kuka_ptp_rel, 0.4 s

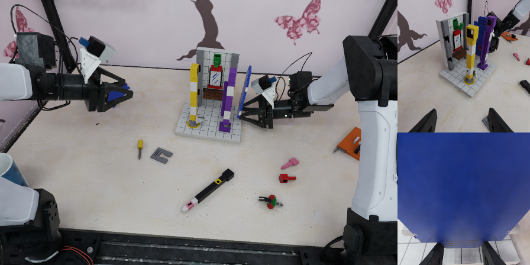R joints 4 128 70 4 -70 -52, 430 -114 48, 14 95 -27, 99 -14 0, 43. L joints 10 72 39 -6 61 35, 317 205 191, 51 -80 -31, -84 -54 -1, 58. Camera -193 5 543, 72 2 -69, 5 -100 3

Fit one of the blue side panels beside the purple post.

R: PTP_REL {A1 0.01, A2 0.05, A3 -0.38, A4 1.33, A5 0.02, A6 0.84}
R: GRIP(0.0)
L: GRIP(59.3)
